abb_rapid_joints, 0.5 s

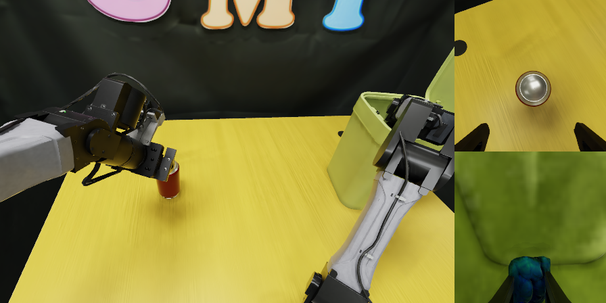R joints -44 131 113 -77 6 -34, 294 -535 62, -14 0 -99, -17 -98 3, 30. L joints -26 75 59 -35 0 -1, 324 79 179, 57 -26 -78, -42 -91 0, 91. Camera -76 2 568, 72 -18 -67, -16 -98 8
T_ROB_R: MoveAbsJ [-43.9,130.9,113.5,-77.4,6.4,-33.7], vmax, fine, tool0;
T_ROB_R: g_MoveTo 29.7;
T_ROB_L: MoveAbsJ [-25.8,74.7,59.0,-34.7,0.1,-1.2], vmax, fine, tool0;
T_ROB_L: g_MoveTo 91.1;

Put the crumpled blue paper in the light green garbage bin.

T_ROB_R: MoveAbsJ [-44.1,132.1,113.5,-78.0,4.7,-33.9], vmax, fine, tool0;
T_ROB_R: g_MoveTo 26.4;
T_ROB_L: g_MoveTo 92.0;
